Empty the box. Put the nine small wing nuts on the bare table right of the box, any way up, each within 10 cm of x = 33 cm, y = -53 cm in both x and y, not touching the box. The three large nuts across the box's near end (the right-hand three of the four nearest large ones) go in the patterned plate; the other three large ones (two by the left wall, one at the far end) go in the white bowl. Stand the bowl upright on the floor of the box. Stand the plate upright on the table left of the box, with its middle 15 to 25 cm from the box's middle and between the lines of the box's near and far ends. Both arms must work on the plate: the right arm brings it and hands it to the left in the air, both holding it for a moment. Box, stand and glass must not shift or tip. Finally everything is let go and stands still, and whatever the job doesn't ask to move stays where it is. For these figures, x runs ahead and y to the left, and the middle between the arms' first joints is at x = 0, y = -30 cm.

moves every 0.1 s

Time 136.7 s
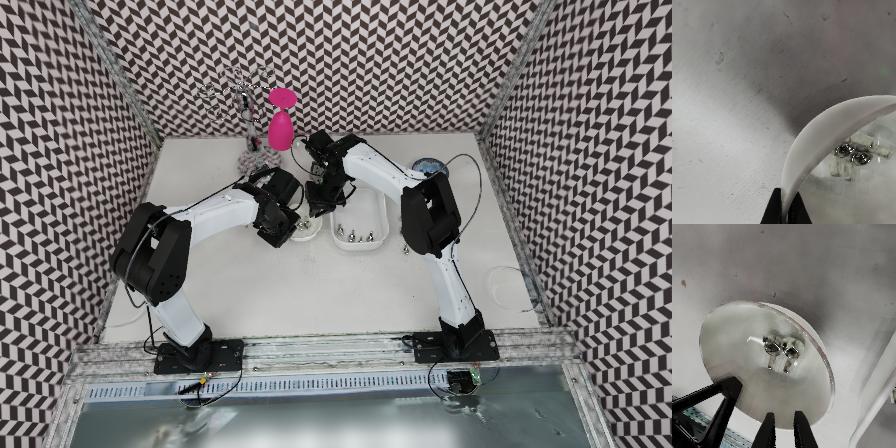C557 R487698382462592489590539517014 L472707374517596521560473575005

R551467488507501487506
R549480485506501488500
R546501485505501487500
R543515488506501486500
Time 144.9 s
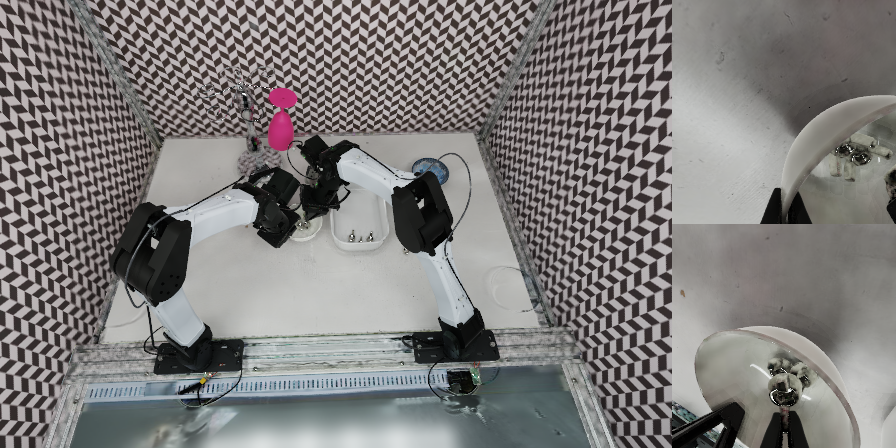C557 R482704384460591488589542515006 L472707374517596521560473575006

R495502499
R496502499499499502514
R497502499499500502508
R498501499500500501505
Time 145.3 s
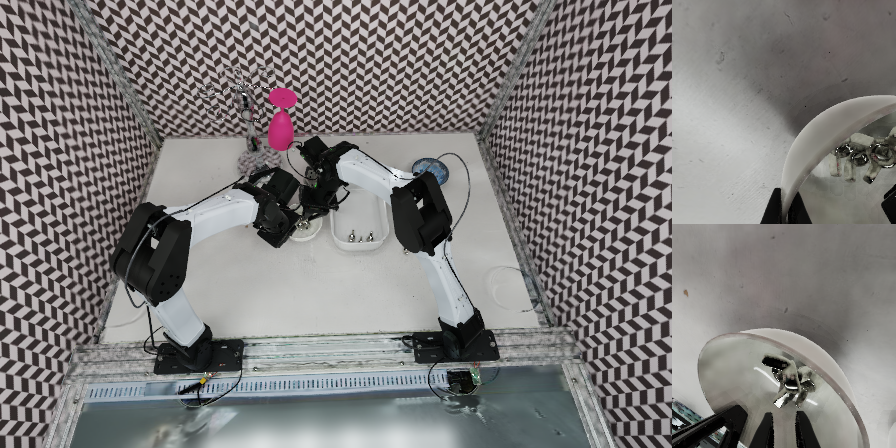C557 R481704383458590487589544515015 L472707374517596521560473575006

hold
hold
R500498500
R501498500
R501498500
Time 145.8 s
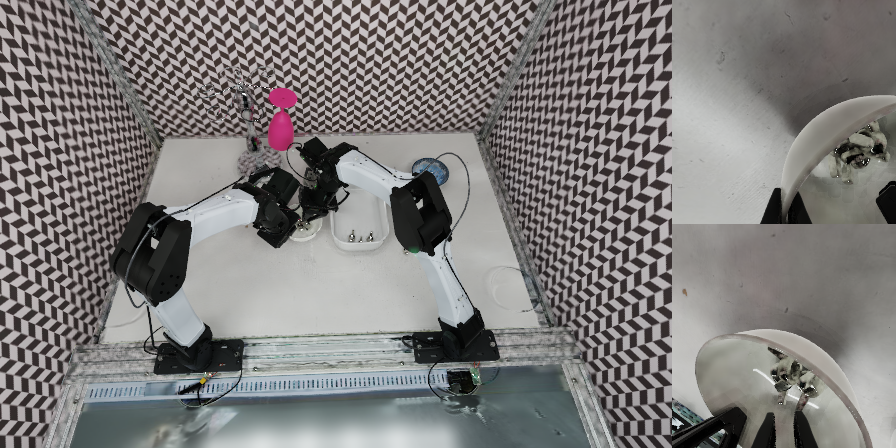C557 R481705383458590487589544516014 L472707374517596521560473575006

R501498500
R501497501
R501497501
R500497501
R500497501
R500497501
R501497501
R501497501
R500497501
R500497501
R500497501
R500497501
R511481502501502497500
R521465503501505493500
R538455502503509488500
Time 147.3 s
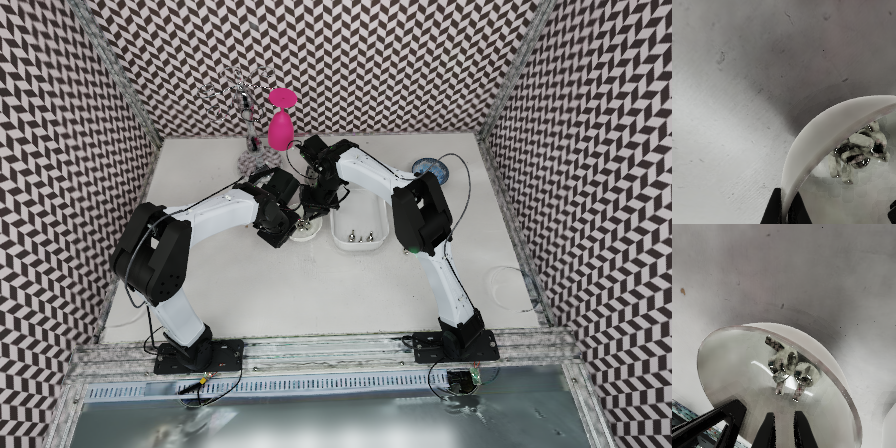C557 R483701383461591488590540515014 L472707374517596521560473575005

R551451498504512483500
R561468493503513481507
R561486492502513481507
R559502490500512481500
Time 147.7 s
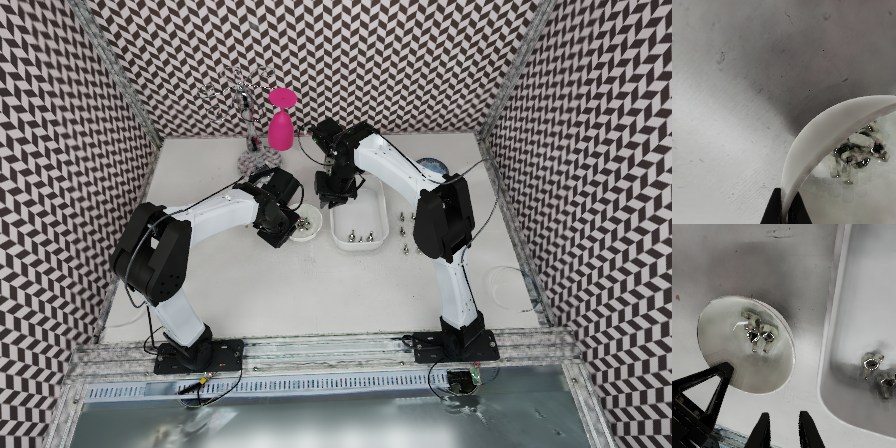C557 R498688383473596498596527507020 L472707374517596521560473575005

R555517490499512481500
R551523493501512482500
R549525495502512483500
R542527501504512484500
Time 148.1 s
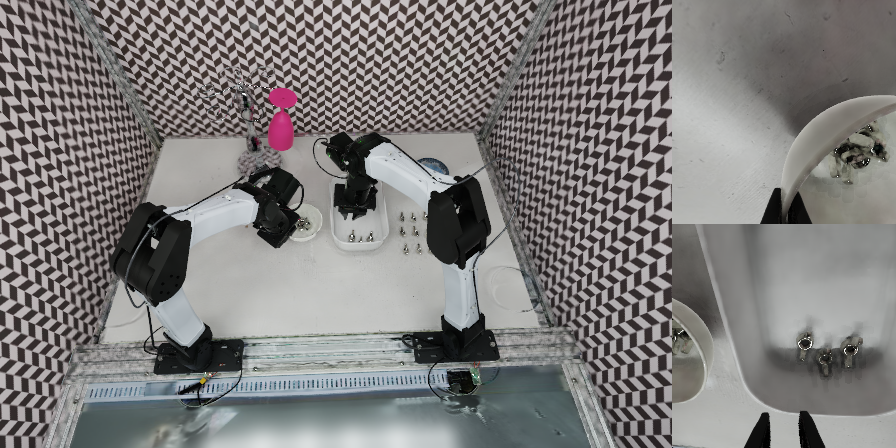C557 R511694378489599498599511498020 L472707374517596521560473575005

R535528506506511485500
R529529507506510487500
R525525507505508489500
R520520507505507492500
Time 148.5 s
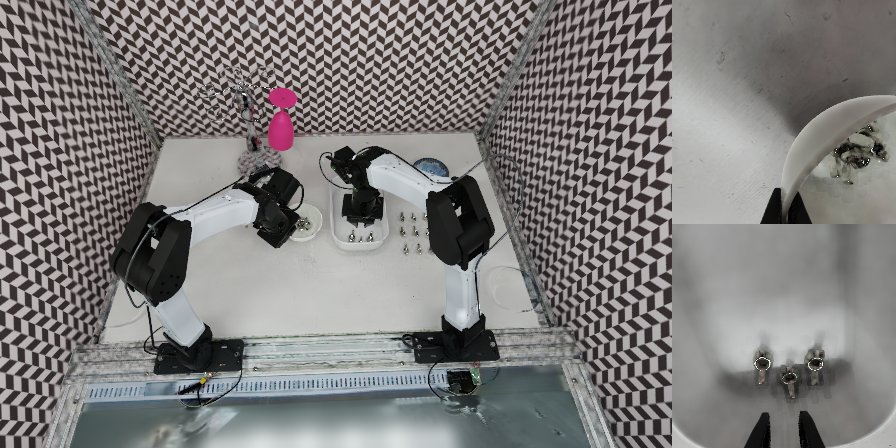C557 R520703378502600501599498490020 L472707374517596521560473575005

R517516508505506494500
R516516506503505494500
R514513505503504495500
R512512505502504496500
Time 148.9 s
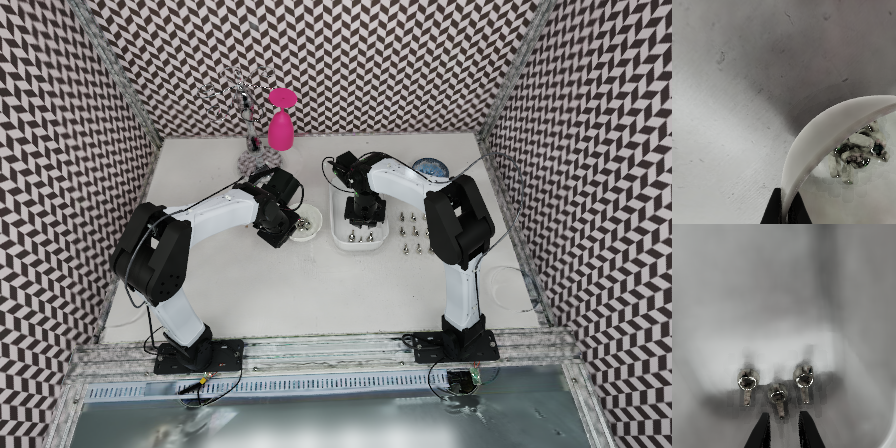C557 R523708379506600505599494486020 L472707374517596521560473575005

R512513503501503496500
R512512503501503496500
R513513502501503496500
R512512501500503496500
